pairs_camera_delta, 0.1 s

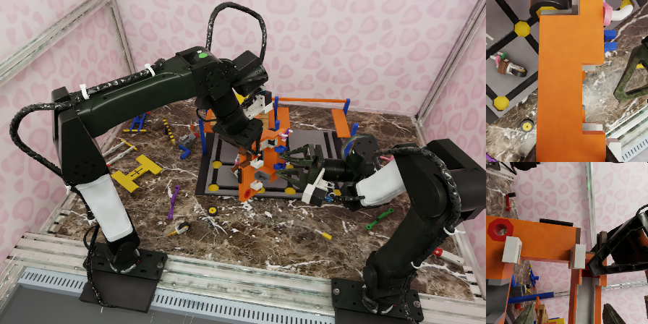R 95 7 724, -100 -8 0, 6 -76 -65, 52. L 12 -33 712, 34 54 77, 75 34 -57, 43. Camera 746, 0 -67 -74

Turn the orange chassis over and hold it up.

R: position x=-7 y=+30 z=+23 rotation rx=-4.8 ry=+2.4 rz=-0.4 grip=+1 | L: position x=+0 y=+0 z=+0 grip=-43
